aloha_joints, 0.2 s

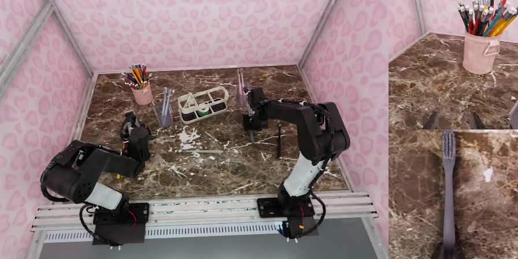R joints 13 100 56 -28 4 11, 349 -232 14, 30 1 -95, 3 -100 0, 10. L joints -26 84 13 53 -43 -11, 335 268 107, 92 31 -23, 32 -95 -1, 31. Camera -176 21 847, 53 0 -85, -4 -100 -2
[-0.451, 1.459, 0.226, 0.931, -0.752, -0.199, 0.33, 0.221, 1.739, 0.974, -0.493, 0.069, 0.189, 0.11]

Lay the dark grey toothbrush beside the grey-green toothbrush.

[-0.451, 1.459, 0.226, 0.931, -0.752, -0.199, 0.33, 0.222, 1.736, 0.984, -0.515, 0.067, 0.190, 0.00]
